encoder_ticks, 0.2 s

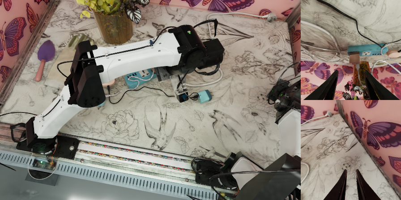R joints -28 61 32 -12 1 0, 281 -450 121, 67 -35 -65, -46 -89 0, 24. L joints -61 139 134 -87 -32 88, 305 -56 118, 47 26 -85, -51 86 -2, 63. Camera -102 -69 700, 43 7 -90, 17 -98 0
1735,2745,2414,1914,2056,2045,24,1354,3624,3576,1060,1685,3048,63

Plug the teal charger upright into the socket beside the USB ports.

1735,2745,2414,1914,2056,2045,25,1338,3583,3553,1090,1731,3019,64
